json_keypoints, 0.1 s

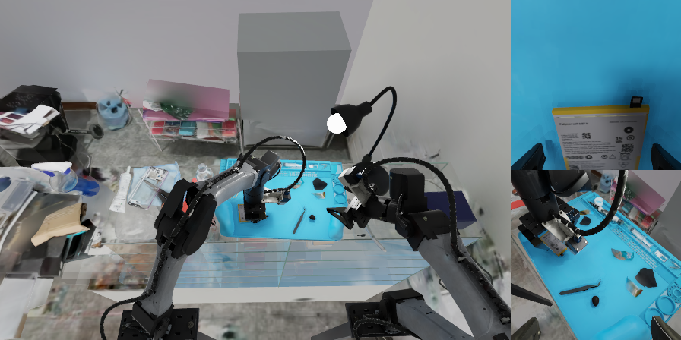R 271 -187 196, 53 61 -58, 75 -66 -1, 86. L 336 44 19, 1 1 -100, -100 -6 -1, 85. Camera -80 43 888, 55 -1 -84, -3 -100 -1
{"right": {"points": [207.4, -260.5, 265.8, 231.6, -152.0, 196.1, 311.2, -222.0, 195.3]}, "left": {"points": [335.4, 42.4, 139.0, 283.6, 40.5, 18.6, 388.7, 47.1, 19.4]}}

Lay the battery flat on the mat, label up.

{"right": {"points": [207.3, -260.2, 265.8, 231.7, -151.9, 196.0, 311.1, -222.2, 195.3]}, "left": {"points": [326.1, 56.8, 183.8, 271.8, 55.1, 64.3, 378.0, 61.7, 63.3]}}
